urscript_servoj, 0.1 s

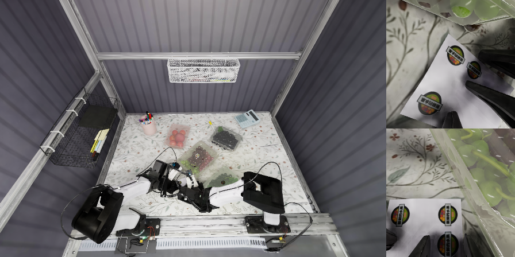R joints 76 109 52 -1 38 44, 196 60 15, 69 26 -67, 35 -94 0, 34. L joints -25 76 23 -12 32 -2, 184 121 15, 11 -64 -76, -53 -69 50, 0. Camera -118 47 879, 64 -1 -77, -2 -100 0
servoj([1.3250, 1.9023, 0.9142, -0.0143, 0.6707, 0.7671]) # right
rq_move(161) # right
servoj([-0.4366, 1.3210, 0.4021, -0.2091, 0.5622, -0.0385]) # left
rq_move(255) # left

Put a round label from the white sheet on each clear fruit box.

servoj([1.3243, 1.9018, 0.9117, -0.0178, 0.6714, 0.7664]) # right
rq_move(226) # right
servoj([-0.4350, 1.3293, 0.4032, -0.2282, 0.5546, -0.0323]) # left
